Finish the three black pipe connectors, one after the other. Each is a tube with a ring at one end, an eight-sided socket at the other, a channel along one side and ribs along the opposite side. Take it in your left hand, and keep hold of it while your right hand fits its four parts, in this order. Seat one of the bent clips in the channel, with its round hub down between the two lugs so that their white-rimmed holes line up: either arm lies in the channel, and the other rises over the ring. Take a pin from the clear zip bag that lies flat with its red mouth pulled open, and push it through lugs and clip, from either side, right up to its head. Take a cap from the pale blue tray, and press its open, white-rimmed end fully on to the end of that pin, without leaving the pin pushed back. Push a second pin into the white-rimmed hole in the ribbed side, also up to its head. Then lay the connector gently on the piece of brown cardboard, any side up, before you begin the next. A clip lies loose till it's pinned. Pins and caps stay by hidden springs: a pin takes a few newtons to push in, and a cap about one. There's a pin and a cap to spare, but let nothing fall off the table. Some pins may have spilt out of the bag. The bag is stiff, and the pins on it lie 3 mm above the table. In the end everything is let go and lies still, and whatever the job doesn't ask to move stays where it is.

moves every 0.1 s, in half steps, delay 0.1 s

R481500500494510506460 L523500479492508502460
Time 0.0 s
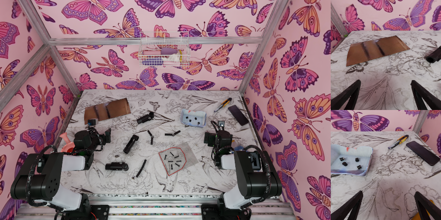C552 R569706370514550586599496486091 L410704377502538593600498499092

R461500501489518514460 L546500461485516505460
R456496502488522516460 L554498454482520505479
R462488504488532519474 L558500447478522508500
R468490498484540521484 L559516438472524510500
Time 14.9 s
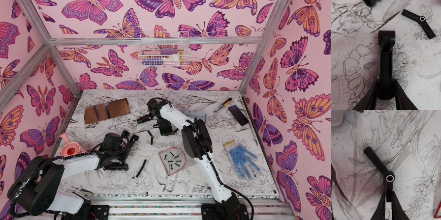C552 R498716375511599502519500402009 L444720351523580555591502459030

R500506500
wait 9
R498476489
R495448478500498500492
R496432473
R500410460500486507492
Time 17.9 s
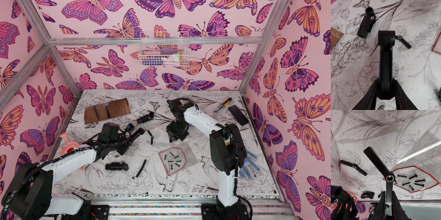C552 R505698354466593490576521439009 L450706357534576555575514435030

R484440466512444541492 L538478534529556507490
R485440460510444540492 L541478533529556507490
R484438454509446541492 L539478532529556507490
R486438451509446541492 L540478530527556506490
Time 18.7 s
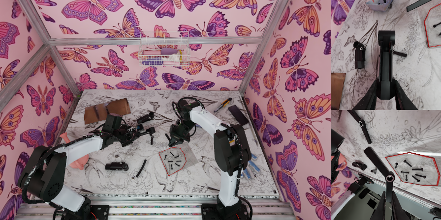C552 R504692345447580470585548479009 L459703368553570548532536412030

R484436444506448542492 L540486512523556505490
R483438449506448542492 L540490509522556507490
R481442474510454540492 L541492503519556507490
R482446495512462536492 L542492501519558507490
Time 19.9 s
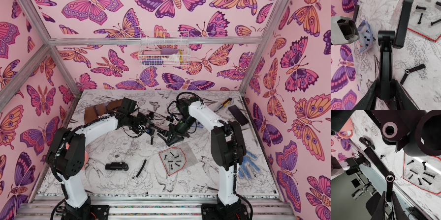C552 R503686343442570457571569515009 L480696379570567524461564434030

R492470497502498508492 L527504470501530503490
R494470498502498508492 L524504470499524502490
R494470498502498508492 L521504471497522501490
R494474498502498508492 L516504475496516500490
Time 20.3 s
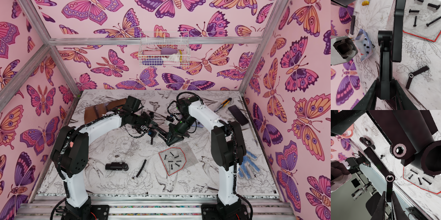C552 R503685343442569457571569516009 L485695378570569519451566443030

R492476497502500508492 L517504478494516498490
R494478498502500508492 L517504478494516498490
R494478498500500507492 L516504479494514498490
R494478498500500507492 L511504479494512498490
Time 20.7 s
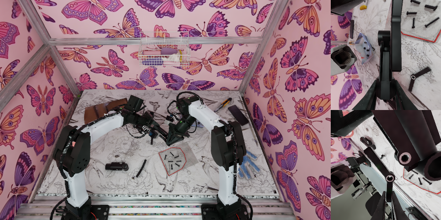C552 R503685343442569457571569516009 L487695377570569517448566446030

R492478497500500507492 L510504478492510497490
R494478498500500507492 L507504481492508497490
R494478498500500507492 L506504483491508496490
R494478498500500507492 L505504482491506496490
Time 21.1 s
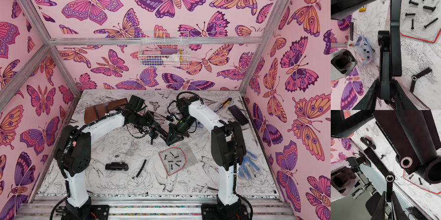C552 R502685343442569457570569516009 L488695377570570515445566449030

R494478498500500507492 L505504482491506496490
R494478498500500507492 L505504482491506496490
R494480498501500506492 L505504482491506496490
R496484500 L505504482491506496490
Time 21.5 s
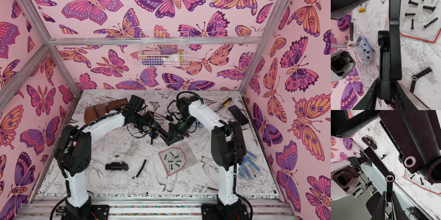C552 R502684343441568457569570516009 L488695377570570515445566449030

R498490499 L505504482491506496490
R498492499 L505504482491506496490
R500492500 L505504482491506496490
R500492500 L504504483491504496490
R500492500 L505504484491504496490
R500494500 L505504484491504496490
R500494500 L505504484491504496490
R500494500 L505504484491504496490
R500494500 L504504483491504496490
R500494500 L505504484491504496490
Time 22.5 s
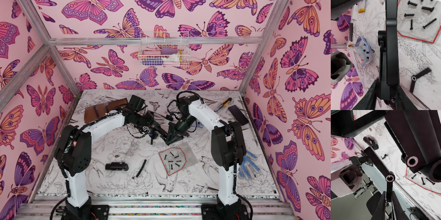C552 R502683343440567457569571515009 L488695376570570514445566449030

R500494500 L503502488493504496490
R500494500 L504502491495502497490
R500494500 L503500492
R500494500 L503500492
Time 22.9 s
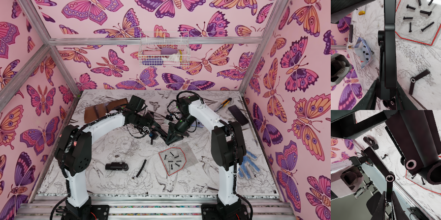C552 R502683343440567457569571515009 L488695375571570512445565448030

R500494500 L503500492
R500494500 L503500492
R500494500 L500500493
L500500493
L500500493
L499502494
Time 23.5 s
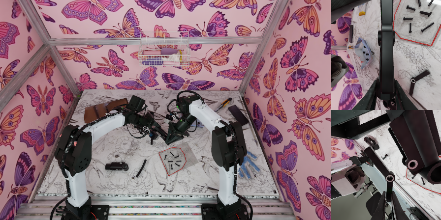C552 R502682343440568457568571516009 L489695375571569512445565448030

L499502494
L499502494
L499502494
R501506503 L499502494
R502510508 L499502494
R501514513 L499502494
R502518516502500501492 L498502496
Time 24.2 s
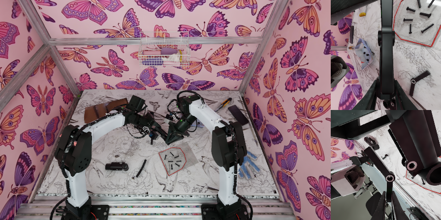C552 R502682344440568458568571516009 L489695375572569511445566448030

R501518513 L498504496
R499520509 L498504496
R497520508 L497504498
R497520508 L497504498
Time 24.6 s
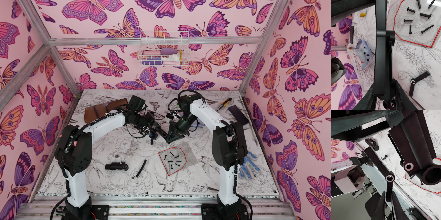C552 R502682344439568459568571517009 L489695375572569511445566448030

R497520508 L498504496
R497520508 L497504498
R497520508 L497504498
R497520508 L497504498
R497520505 L497504498
R498516506 L497504498
R498508503 L497504498
R499506502 L497504498
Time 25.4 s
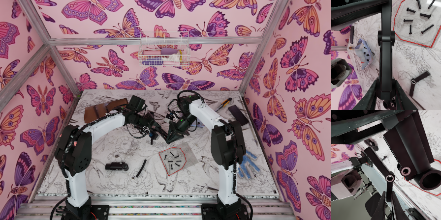C552 R502684345439568458568571517009 L489695375572569511445566448030

R499506502 L497502498
R499506502 L499502497
R500506500
R500504500
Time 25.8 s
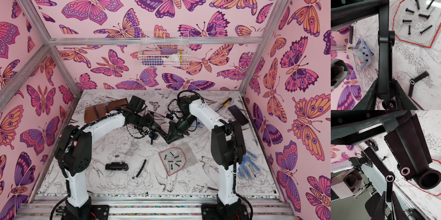C552 R502684345439568458568571517009 L489696374572569510445565447030

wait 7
R502510504
R505516508
R507518512497502501492
R506514509
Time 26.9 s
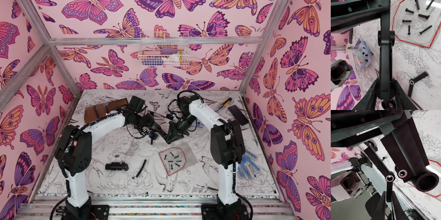C552 R502685346439567458568571516009 L489696374571569510445565447030

R505510508
R505510508
R506512509
R505514510
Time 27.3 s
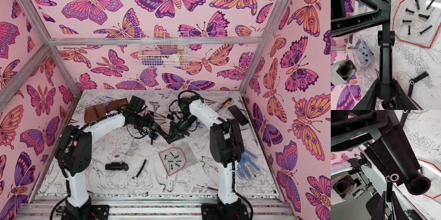C552 R503687347439567458568572515009 L489696374571569510445565447030

R503508507
R502504504
R502502504
R503502502
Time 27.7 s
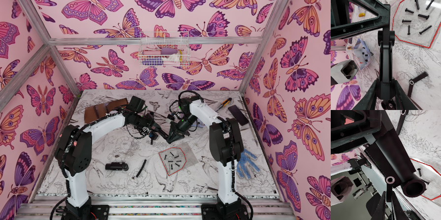C552 R503688348438566458568572515009 L489696374571569510445565447030

R502502504
R502502504
R503502502
R502502504
R502502504
R503502502
R503502502
R503502502
R503502502
R503502502501500498533
R503502502501500498533
R502502501501500498523
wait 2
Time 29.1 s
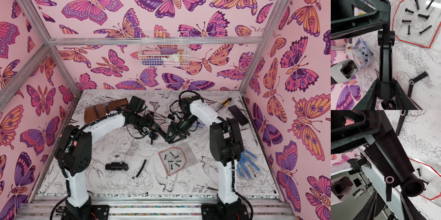C552 R504688348438566458567572515040 L489696374571569510445565447030

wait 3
R522488500
R542474501
R560464496500502496500
R567456488499506490500
R552460474500510478481
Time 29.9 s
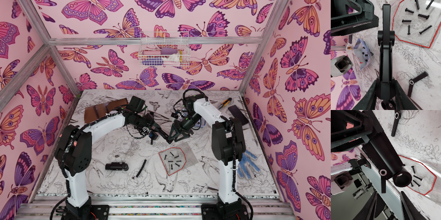C552 R509687350437567459568572513040 L489696374571569510445565447030

R537462464502514471481
R525472457501520465490
R520486458499524461500
R515498469499526461500 L470500507490496501490
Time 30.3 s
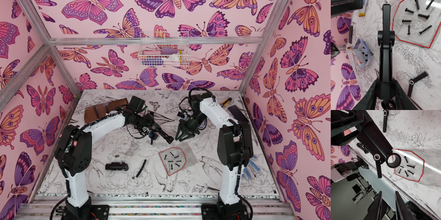C552 R515683347443574464577563509022 L489696374571569510445565447030

R511502479502526463500 L441504510479492503490
R511502483502524468500 L424504511472488503490
R508506484504526467500 L411510509460484503490
R506510483505528463500 L411520498450484504490
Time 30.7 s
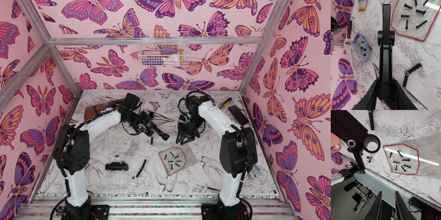C552 R515684343452582469587550500022 L480695377570571511447561440030

R506506487505522470500 L440526485456492502490
R499512490506524468500 L446538480448490503490
R495520492507526467500 L446546473443488504490
R480540490506530461500 L444544476437484502490
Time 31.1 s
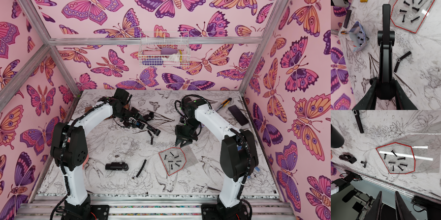C552 R514686341463589473593537492022 L469694380568573507452551428030

R469550492509532460500 L439542477434480503490
R463560502508532462500 L447538475432480502490
R464568508507532464500 L461534468435482501490
R468570513506530468500 L472532466440484502490
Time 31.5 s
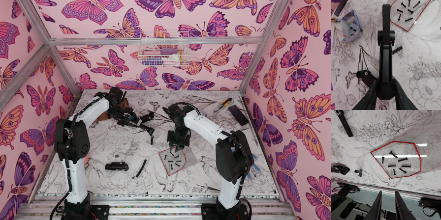C552 R507693338476594477596521483022 L460697381566575497459533415030

R482546513508524477500 L483528463452488500490
R488532516508518484500 L486526467455488500490
R491528518506514487500 L488526471458488499490
R489532517506512487500 L487526475459488497490
